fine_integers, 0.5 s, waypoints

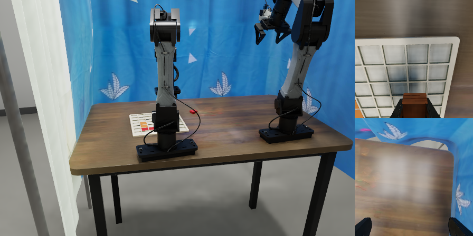R 268 -278 318, 46 -2 -89, 0 -100 2, 92. L 291 156 49, -1 -1 -100, -6 -100 1, 25. Camera -798 414 482, 89 -24 -39, -27 -96 0
26817,-27760,31804,30307,37,7402,9220,29130,15624,4880,31314,-998,-88,2455

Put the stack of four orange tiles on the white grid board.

26823,-27760,31815,30305,37,7410,9220,29448,16391,2407,31418,-773,-183,1830
